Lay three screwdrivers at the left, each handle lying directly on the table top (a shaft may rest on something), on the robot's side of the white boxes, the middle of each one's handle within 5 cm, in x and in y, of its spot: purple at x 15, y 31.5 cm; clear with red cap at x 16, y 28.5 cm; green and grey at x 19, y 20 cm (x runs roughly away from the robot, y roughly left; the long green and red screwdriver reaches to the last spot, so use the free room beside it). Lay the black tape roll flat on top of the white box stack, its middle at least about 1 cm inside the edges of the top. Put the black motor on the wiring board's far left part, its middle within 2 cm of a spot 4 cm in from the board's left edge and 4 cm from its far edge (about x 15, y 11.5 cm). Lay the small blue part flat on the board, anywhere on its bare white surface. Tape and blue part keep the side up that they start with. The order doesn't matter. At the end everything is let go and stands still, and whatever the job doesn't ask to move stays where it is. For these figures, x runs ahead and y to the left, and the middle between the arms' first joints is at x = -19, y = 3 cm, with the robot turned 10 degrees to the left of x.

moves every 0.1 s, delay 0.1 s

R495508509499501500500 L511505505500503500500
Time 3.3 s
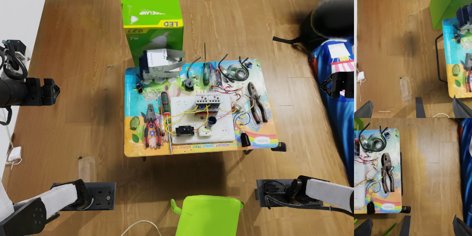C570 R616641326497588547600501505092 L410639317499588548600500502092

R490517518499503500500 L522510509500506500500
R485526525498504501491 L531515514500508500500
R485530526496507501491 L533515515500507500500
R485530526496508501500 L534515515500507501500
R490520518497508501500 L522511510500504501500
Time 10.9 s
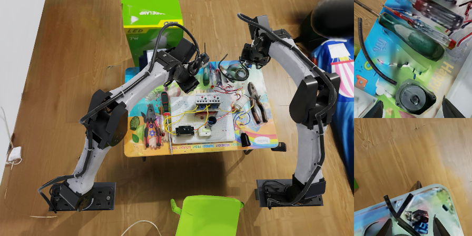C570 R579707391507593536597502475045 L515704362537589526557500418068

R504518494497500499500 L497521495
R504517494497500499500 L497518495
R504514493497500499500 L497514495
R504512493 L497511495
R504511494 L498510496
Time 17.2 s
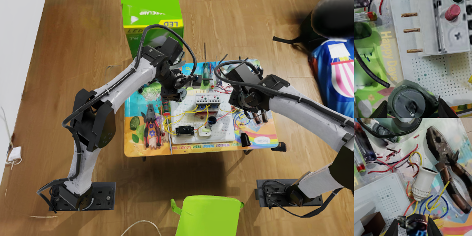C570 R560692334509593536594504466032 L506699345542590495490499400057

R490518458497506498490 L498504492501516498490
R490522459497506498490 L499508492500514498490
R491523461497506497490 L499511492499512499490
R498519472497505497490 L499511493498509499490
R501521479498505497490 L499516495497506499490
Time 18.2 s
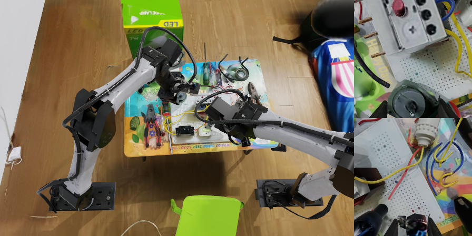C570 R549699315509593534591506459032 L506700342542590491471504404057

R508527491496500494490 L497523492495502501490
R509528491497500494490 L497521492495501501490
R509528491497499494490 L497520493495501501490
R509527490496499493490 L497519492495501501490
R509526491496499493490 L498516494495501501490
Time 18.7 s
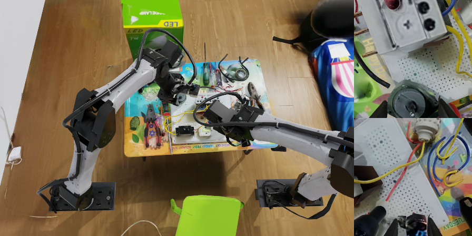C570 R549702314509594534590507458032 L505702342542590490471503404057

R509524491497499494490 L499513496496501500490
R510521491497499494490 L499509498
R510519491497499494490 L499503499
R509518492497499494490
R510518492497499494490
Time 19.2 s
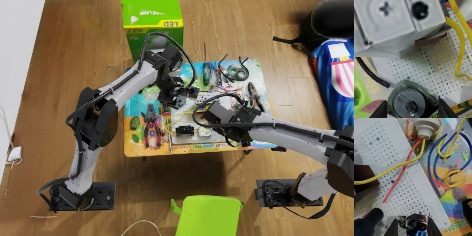C570 R549704314509594534590506458032 L505706340542590485469499405057

R510518492497499494490
R508514493497499495490
R504508496498499497490
R501503499
R501502499
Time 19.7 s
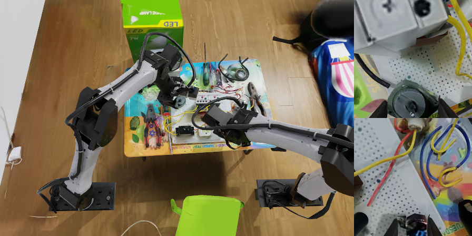C570 R551708312514594531591501458032 L505705340542590486470499405057

hold
hold
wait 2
R500500500500500500515 L500500500500500500514
R500500500500500500515 L500500500500500500511
R500500500500500500511 L500500500501500500509
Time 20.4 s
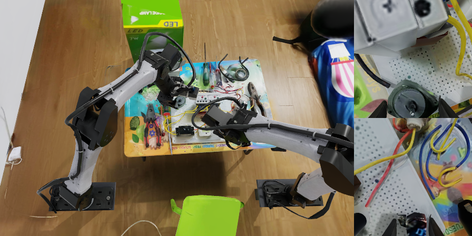C570 R551708312514594531591500458040 L505705340542590486470499405063

hold
hold
hold
R498488502503500503500 L500485501503500499500
R496477503505500507500 L501472503506500497500
R494458505509500513500 L501450504510500494500
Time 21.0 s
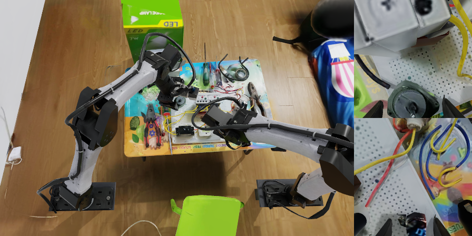C570 R551708312513594532591501458046 L505706340542590486470499405068

R492441508513500519500 L501428504515500491500
R503447516511498514500 L492428496514497491500
R515461523507497507500 L482440487510494491500
R525474527503495501500 L474456481505492493500
R524478532502493500500 L468469482502490494506
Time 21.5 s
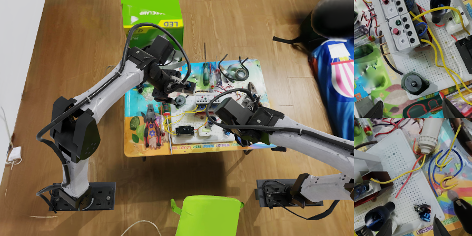C570 R552693317501591542590518460046 L502687338550586498472515405068

R519476535501491500500 L465474483501489493506
R514475538501489500500 L463476484500488493500
R504477529502491502500 L476480489500491494500
R498485530501491501496 L476482493501492494500
R493489535500491500500 L470486494500492493500
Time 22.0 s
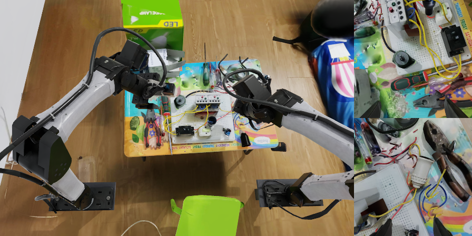C570 R561688329502590543593514466045 L488681333555583506485516402073

R492488545500491500500 L460487494500490493500
R493488534501493501500 L473485497502493494500
R491488533501493502500 L475485496503495494507
R488488537501493501500 L471486495502495494507
R487489545501493501500 L462487494502493493500
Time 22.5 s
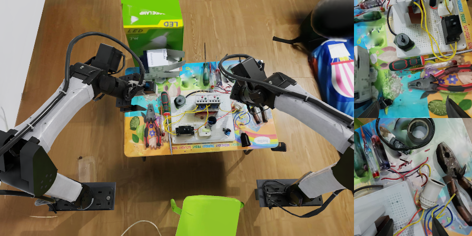C570 R559687344502590543596510474043 L472679331559580512500515401079

R491491533501494501500 L474487495503496494500
R488493531501494501500 L475487493503496494500
R482494534501493501500 L471488492502496494500
R477497540501493501500 L462488492502494494500
R484498529501494501500 L474489493502496495500
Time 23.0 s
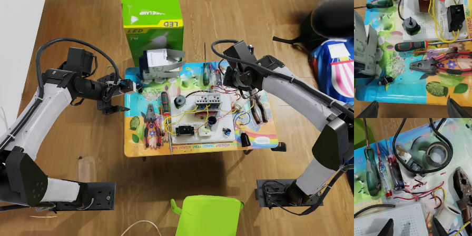C570 R554689356502590543598507481043 L459678331562576518511515402079

R482500526501495501494 L476489493503497495508
R476499527502494501494 L472490491502496494508
R469503530502494500500 L463489491502494494500
R478503521501495500500 L475489493503497495500
R476502518501495500500 L478489494504498496500
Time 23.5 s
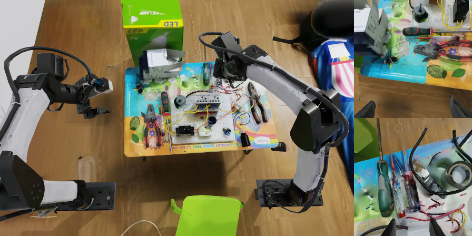C570 R546694366502590543599504487037 L443676329564573525523513404086

R475499519502495500500 L478490494503498496500
R474498521503495500500 L476490494503497496500
R478501516502496500500 L480490496504498496500
R482499514502497500500 L485490498504499497500
R485497513502497501500 L488490499504499497505
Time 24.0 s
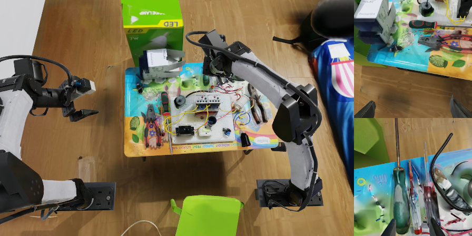C570 R538698372502591542600501493037 L433675327565570529530512405086

R487495512503498501500 L490491500503499498505
R489495510502498501500 L491492501503499498500
R489495509 L493492501502500498500
R489495509502498501500 L493492501502500498500
R489495509502498501500 L492492503502499498500
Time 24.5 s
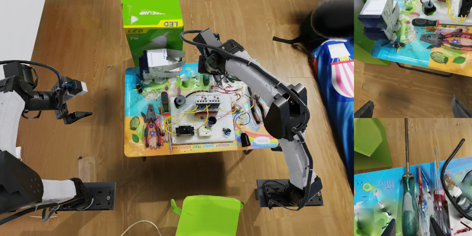C570 R534700375502590543600500495037 L428675326566568532533512406091

R491495508 L492491504503499499500
R493494506 L495491504
R495494505 L498491504
R496493504 L499492504
R496493504 L500492504
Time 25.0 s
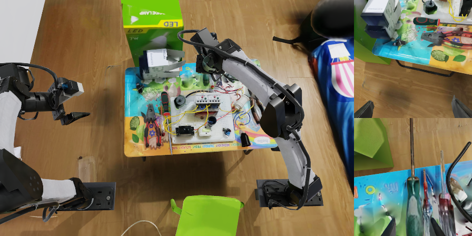C570 R532700376502590543600499496037 L426675326566567533534513407091

R496493504 L500492504
R496493504 L499492504
R497494503 L500493504
R498497501 L500496502
hold
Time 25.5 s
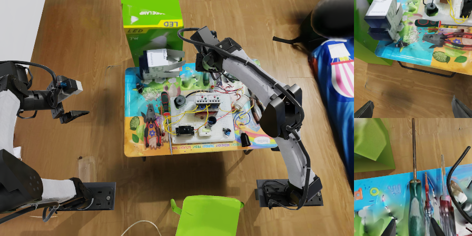C570 R532699377501590545600500496037 L426673327566567534534514407091

hold
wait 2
R499509499
R499517498500499500500
R500518497
R503521493497499498500
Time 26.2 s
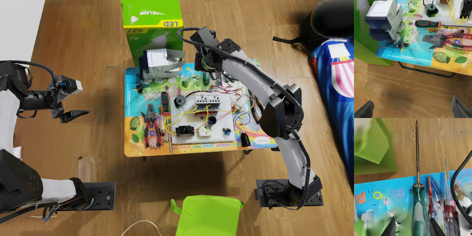C570 R531700378500589546600502497037 L426673327567566534534514407091

R502517496
R503519496
R504518495
R503516495
R503515496
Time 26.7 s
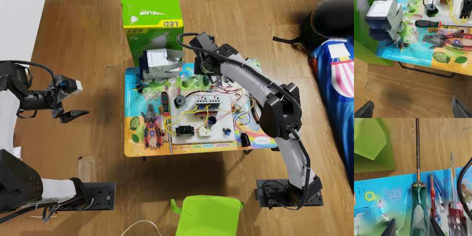C570 R531705378500589546600501497037 L426673327567566534534514407091

R503516495
R503517495
R504519495
R504517495
R503517493497500499500
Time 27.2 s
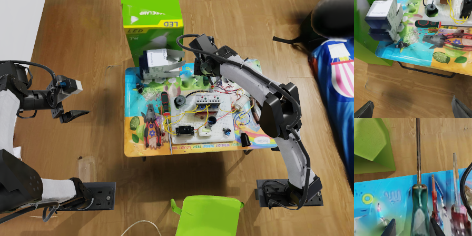C570 R531707378500588547600501497037 L426673327567566534534514407091

R503516493496500499500
R503516492496500499500
R503516492496500499500
R503516492496499499500
R502515492496499500500
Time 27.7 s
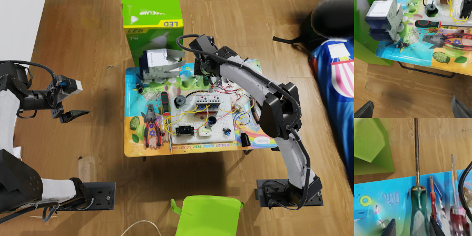C570 R531708379502588548600500496037 L426673327567566534534514407091

R501513492496499500500
R499510493496499502500
R498506495497499502500
hold
R500498501
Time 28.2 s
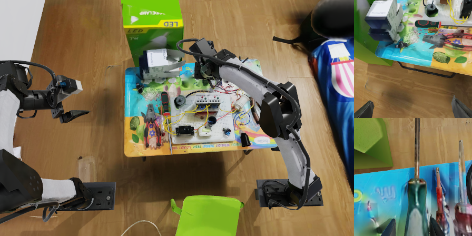C570 R531712376501590544600500498037 L426673327567566534534514407091

R500498502
R501498502
R501497502
R501497502
R501497502
R501497501
R501497501
R501497501
R501497501500501499476
